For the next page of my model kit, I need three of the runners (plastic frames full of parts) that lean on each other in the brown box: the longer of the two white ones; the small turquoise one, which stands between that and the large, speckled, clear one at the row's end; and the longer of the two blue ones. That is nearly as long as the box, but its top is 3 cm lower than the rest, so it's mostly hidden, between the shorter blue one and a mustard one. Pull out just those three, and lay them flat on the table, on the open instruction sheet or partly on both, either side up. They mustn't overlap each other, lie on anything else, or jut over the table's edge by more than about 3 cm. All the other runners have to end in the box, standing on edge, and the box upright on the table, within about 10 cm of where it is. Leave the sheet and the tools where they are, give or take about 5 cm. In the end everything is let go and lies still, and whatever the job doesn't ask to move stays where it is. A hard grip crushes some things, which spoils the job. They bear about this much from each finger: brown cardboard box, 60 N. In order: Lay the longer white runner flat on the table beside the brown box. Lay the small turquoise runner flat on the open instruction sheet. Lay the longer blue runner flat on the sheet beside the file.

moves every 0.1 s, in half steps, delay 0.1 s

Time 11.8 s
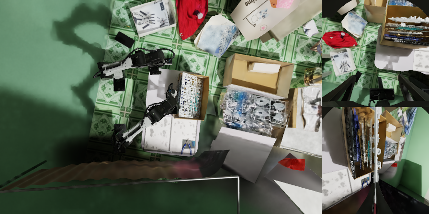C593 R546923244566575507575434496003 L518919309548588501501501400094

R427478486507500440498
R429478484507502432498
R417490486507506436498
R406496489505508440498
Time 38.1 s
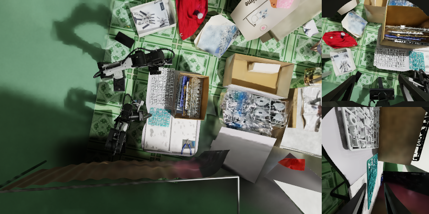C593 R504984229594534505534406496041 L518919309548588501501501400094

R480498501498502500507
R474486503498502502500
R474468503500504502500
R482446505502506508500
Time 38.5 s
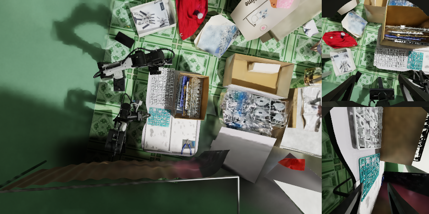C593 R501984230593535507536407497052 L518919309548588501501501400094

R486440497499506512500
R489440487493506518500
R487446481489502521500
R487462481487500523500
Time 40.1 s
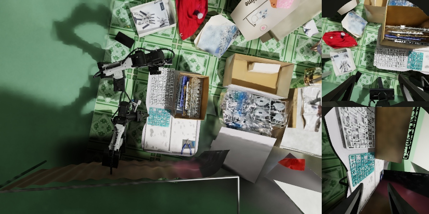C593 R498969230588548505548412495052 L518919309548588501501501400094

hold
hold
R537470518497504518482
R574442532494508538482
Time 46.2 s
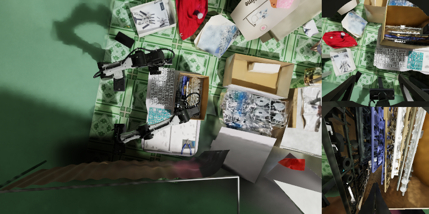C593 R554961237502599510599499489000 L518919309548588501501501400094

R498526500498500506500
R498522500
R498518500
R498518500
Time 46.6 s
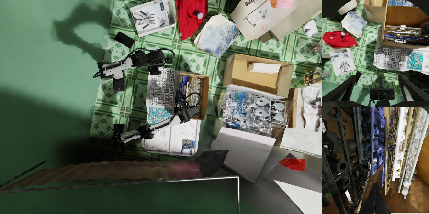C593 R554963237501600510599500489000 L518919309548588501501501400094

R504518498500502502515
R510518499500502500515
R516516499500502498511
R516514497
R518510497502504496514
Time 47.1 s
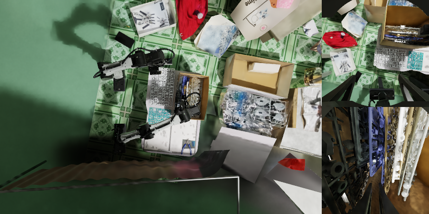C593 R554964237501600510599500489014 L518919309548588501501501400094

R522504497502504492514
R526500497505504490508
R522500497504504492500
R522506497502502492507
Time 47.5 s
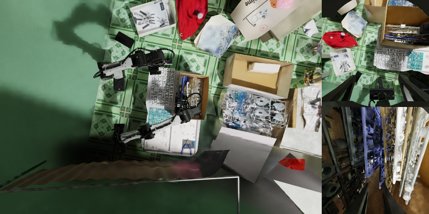C593 R556965236502599510599499488028 L518919309548588501501501400094

R520510497502502494506
R518512499
R518516499500502498500
R514522499
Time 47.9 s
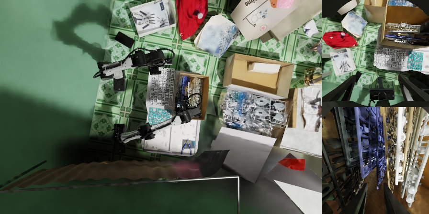C593 R557965236504599511599498487034 L518919309548588501501501400094

R514528499500502502500
R512522499
R512524499
R512522499500502500500
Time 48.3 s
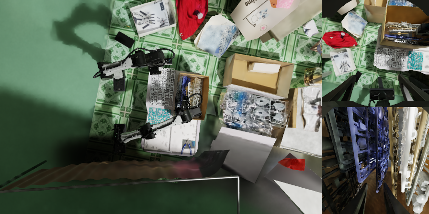C593 R558967236502599510599499487034 L518919309548588501501501400094

R510520499
R508518498
R508514498
R508512498
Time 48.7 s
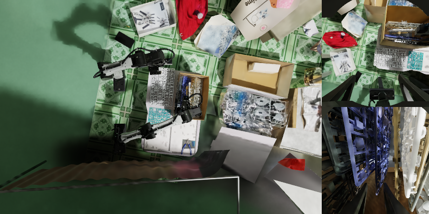C593 R558969236502599510599500487034 L518919309548588501501501400094

R508510498
R508512498
R506510498
R504510498
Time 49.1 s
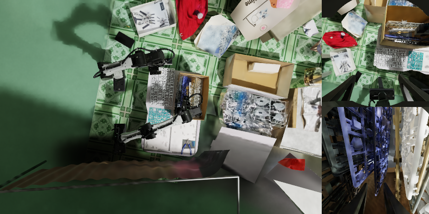C593 R558969236502599511599499487034 L518919309548588501501501400094

R502506498
hold
hold
hold
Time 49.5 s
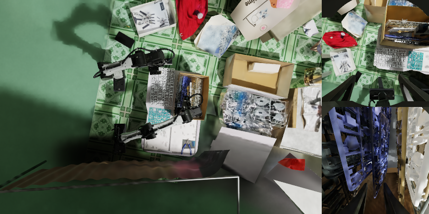C593 R559970236502599511599499486034 L518919309548588501501501400094

hold
R500500500500500502466
R500500500500500502466
R500498500500500500486
R498500502500500500487
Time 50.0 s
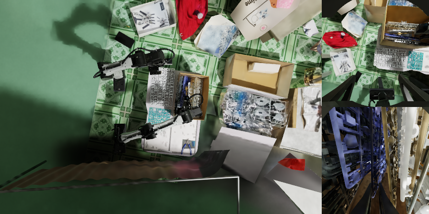C593 R559970236503599511599499486014 L518919309548588501501501400094

R498500502500500500487
R492478502500500496490
R486458501502500492490
R470426502503500488490
R456394500503500482490
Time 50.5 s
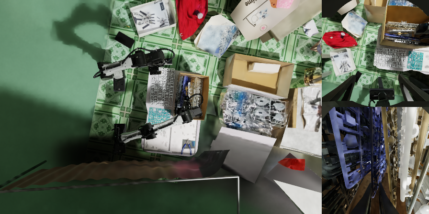C593 R559970236503599511599499486014 L518919309548588501501501400094

R438356501501500476490
R426328504502498470490
R418316506498500462490
R416322496494502458490
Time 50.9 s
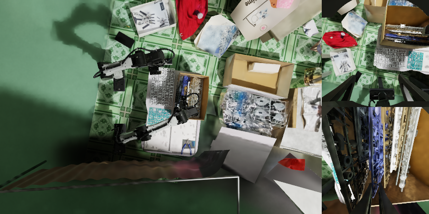C593 R553956237511599512599491488014 L518919309548588501501501400094

R427340484490506451490
R441356477489508443490
R459378472487510437490
R475388473491510433490
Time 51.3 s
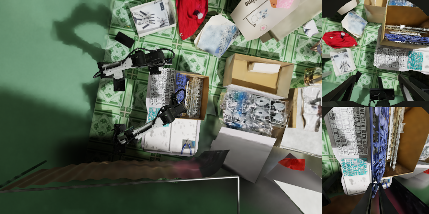C593 R541937238528596508596473491014 L518919309548588501501501400094

R495404478495510440490
R507414482501510446490
R513428487504510458490
R511440489506508468490
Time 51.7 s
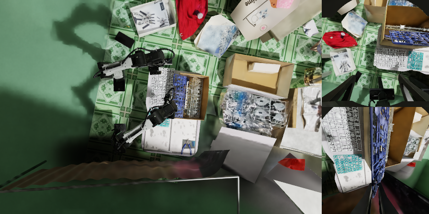C593 R537930236545589503589455493014 L518919309548588501501501400094

R506444492507508472490
R502446492507506476490
R498446492507506476490
R498446492507506478490
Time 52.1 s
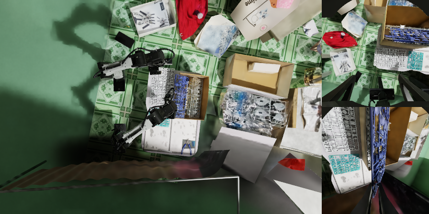C593 R539929235548588501587452493014 L518919309548588501501501400094

R496450494507504480490
R498462494507504486490
R500480498504502492490
R502496500
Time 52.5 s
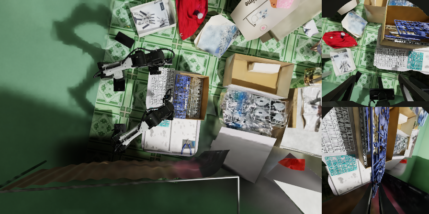C593 R538923234556583503583445489014 L518919309548588501501501400094

R502504502
R500506502
R500506502
R500506502
R500504502
R500504502
R500504502
R500504502
R500504502
R500504502
R500504502
R500504502
R500504502
R500504500
R500504500
R486514457495518488490
R470522412489536475490
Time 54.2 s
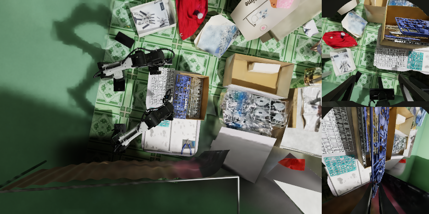C593 R538923234557582503582444488014 L518919309548588501501501400094

R453522369486554461490
R454490351489564443490
R458478350489572437490
R457488352489578441490
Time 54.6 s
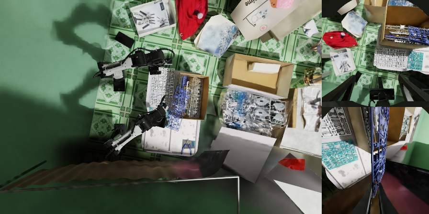C593 R528933216562576481573435478014 L518919309548588501501501400094

R451504357486582453490
R443514359486586461490
R435520370486586469490
R426526376485584475490
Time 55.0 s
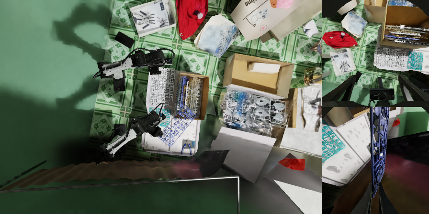C593 R520938198562563454549423460014 L518919309548588501501501400094

R425544398487580483490
R430562420487576489490
R432586450488572495490
R432598468492570498490
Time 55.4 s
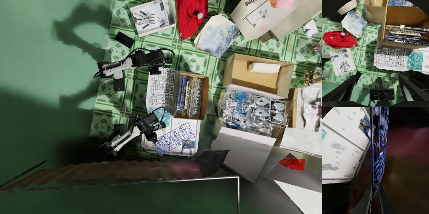C593 R512949187544559433526420446014 L518919309548588501501501400094

R432600495494568498490
R433600519496566498490
R438590541494560498490
R439582551492556500490
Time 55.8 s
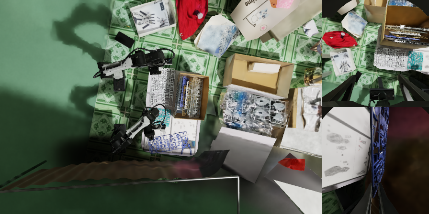C593 R505968190522559422509420441013 L518919309548588501501501400094

R452564548492546500490
R462552542492538498490
R471538523492526500490
R478530509492518502490
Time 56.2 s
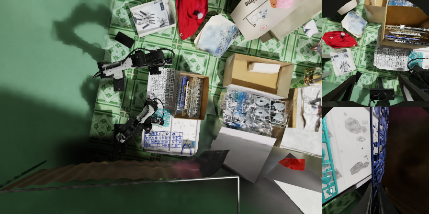C593 R500983199507559419497419441013 L518919309548588501501501400094

R484516499492512504490
R488504495490508505490
R490496493492504506490
R490494493492504506490
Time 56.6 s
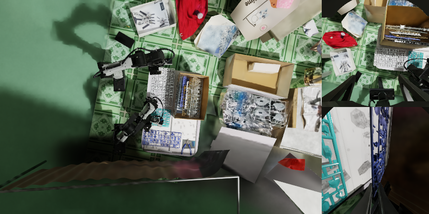C593 R499988201504558419493419442013 L518919309548588501501501400094

R490494493494504506490
R490494493494504506490
R490494493494504508490
R490494493494504508490
R490494493494504506490
R490494495494504506490
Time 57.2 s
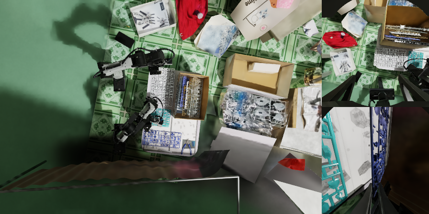C593 R499988200504557418492418443013 L518919309548588501501501400094

R492492496496504506490
R492492496496502506490
R492490496
R494492496
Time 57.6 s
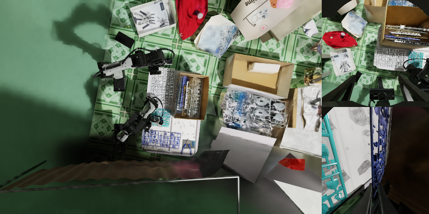C593 R498988200502556417492418444013 L518919309548588501501501400094

R496492496
R498492496
R500494496
R500494496
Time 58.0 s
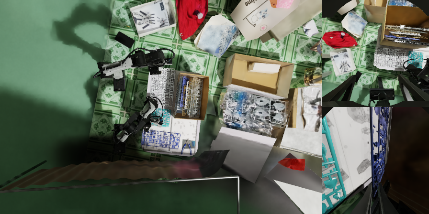C593 R497988200501556417492418444013 L518919309548588501501501400094

R500494498
R502496498
R502496498
R502498498
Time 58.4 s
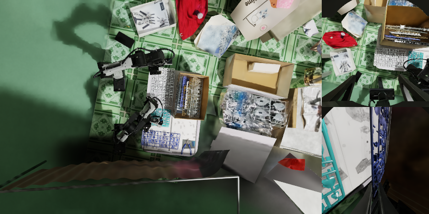C593 R497988200500556417493417444013 L518919309548588501501501400094

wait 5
R504500502500498500504
R504502506502498500500
R504502506506498498514
R504504508512498499500
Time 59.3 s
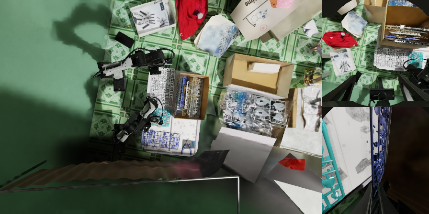C593 R497987200500556417493417444015 L518919309548588501501501400094

R504504508520498497511
R504506508528500493500
R503506510534502492507
R501510510538504492506
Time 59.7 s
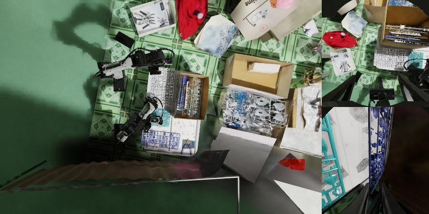C593 R497987200502559419496419441029 L518919309548588501501501400094

R501512514540504492509
R501514516540504492507
R505502524536504492506
R506492530532504494500
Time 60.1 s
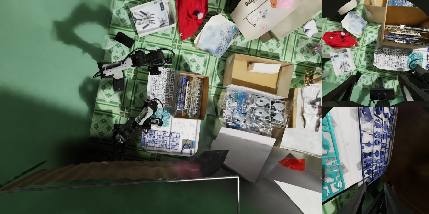C593 R497986201503569427495427431040 L518919309548588501501501400094

R508464532526504493505
R510438535522504493500
R510412531516504495506
R503402518510504497505
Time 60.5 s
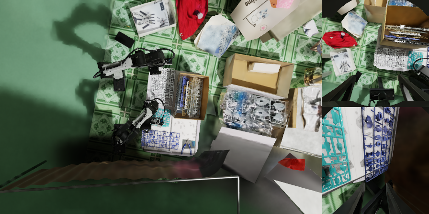C593 R499980204504574433493433426046 L518919309548588501501501400094

R494420508506504500500
R488440503
R488464503504504500500
R490478505506504498500
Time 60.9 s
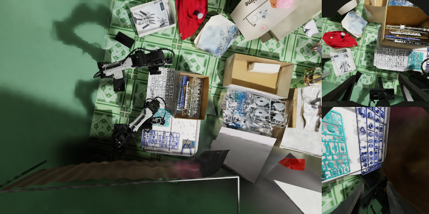C593 R500970205504574433493433426050 L518919309548588501501501400094

R492484506508504496500
R492488504508506496500
R494488506508506496500
R494488506510506497500
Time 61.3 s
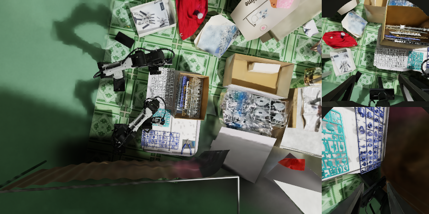C593 R499969205503574432494433426050 L518919309548588501501501400094

R494490506508506496500
R496492502506504496500
R496496500
hold
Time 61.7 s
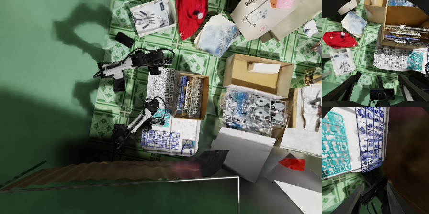C593 R499967206504576435491436424050 L518919309548588501501501400094

hold
hold
hold
hold
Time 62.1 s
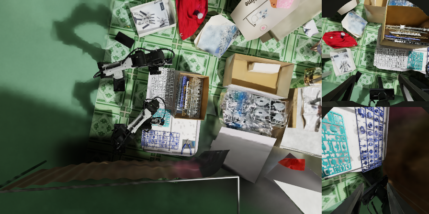C593 R499967206503576436491436424050 L518919309548588501501501400094

hold
hold
hold
hold
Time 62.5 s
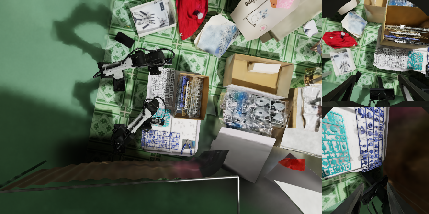C593 R499967206503576436491436424050 L518919309548588501501501400094

hold
hold
hold
hold
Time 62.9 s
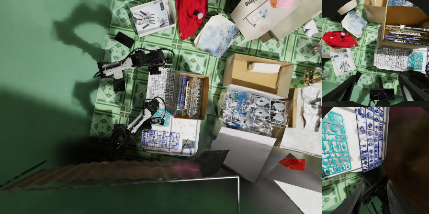C593 R499967206503576436491436424050 L518919309548588501501501400094

hold
hold
hold
hold
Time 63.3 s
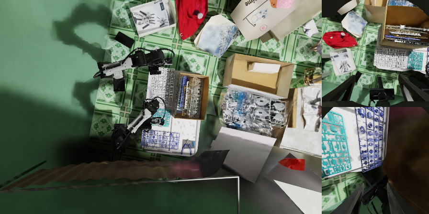C593 R499967206503576436491436424050 L518919309548588501501501400094

done
